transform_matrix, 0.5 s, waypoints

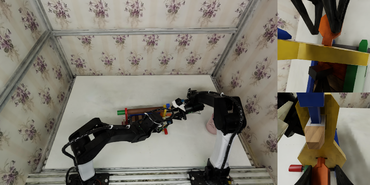R 325 -132 101, -10 94 -34, 99 11 0, 41. L 306 -45 91, 74 -35 -58, -67 -24 -70, 0. Camera -149 59 875, 64 -2 -77, -2 -100 0
right matrix: -0.036 0.994 -0.103 0.325 0.334 0.109 0.936 -0.132 0.942 0.000 -0.336 0.101; gripper: 0.041
left matrix: -0.110 -0.668 0.736 0.306 -0.906 -0.238 -0.351 -0.045 0.410 -0.705 -0.579 0.091; gripper: 0.000

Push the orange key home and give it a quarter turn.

right matrix: 0.025 0.994 -0.111 0.320 0.289 0.099 0.952 -0.131 0.957 -0.056 -0.285 0.099; gripper: 0.022
left matrix: -0.099 -0.664 0.741 0.308 -0.908 -0.244 -0.340 -0.043 0.406 -0.707 -0.579 0.091
